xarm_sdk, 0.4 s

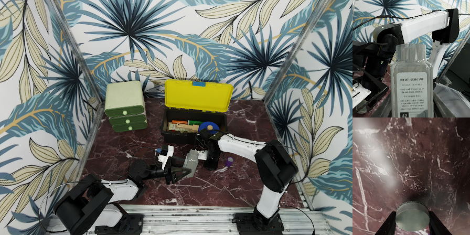R 260 -121 33, -3 -1 -100, 95 -30 -2, 42. L 169 14 231, 7 -99 15, -91 0 43, 45. Camera -102 68 904, 61 -2 -79, -1 -100 1
right.set_servo_cartesian([259.6, -120.5, 32.6, -178.7, 1.3, 72.3])
right.set_gripper_position(406)
left.set_servo_cartesian([169.1, 13.7, 231.2, 71.1, -63.3, 21.0])
left.set_gripper_position(432)

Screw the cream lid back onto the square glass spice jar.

right.set_servo_cartesian([264.9, -116.6, 47.5, -179.8, -0.5, 72.3])
right.set_gripper_position(0)
left.set_gripper_position(0)
